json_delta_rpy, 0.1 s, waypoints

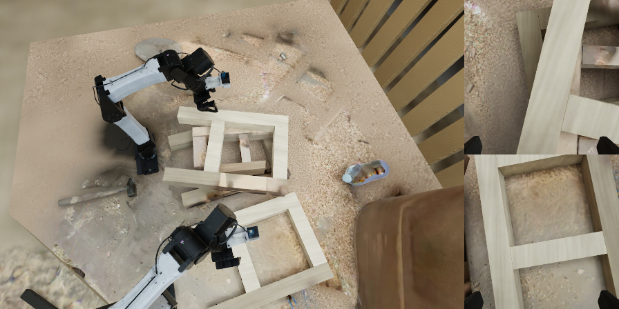R 278 -188 258, 49 0 -87, -7 -100 -4, 95. L 324 341 261, 49 -4 -87, -11 -99 -1, 95. Camera 242 -306 1106, 10 43 -90, 97 -23 0

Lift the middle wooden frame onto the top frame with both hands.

{"right": {"position": {"x": 8.0, "y": 17.6, "z": 0.1}, "rotation": {"roll": 0.4, "pitch": -1.3, "yaw": -1.7}}, "left": {"position": {"x": 12.0, "y": -7.4, "z": -7.2}, "rotation": {"roll": -0.6, "pitch": -0.9, "yaw": -2.4}}}
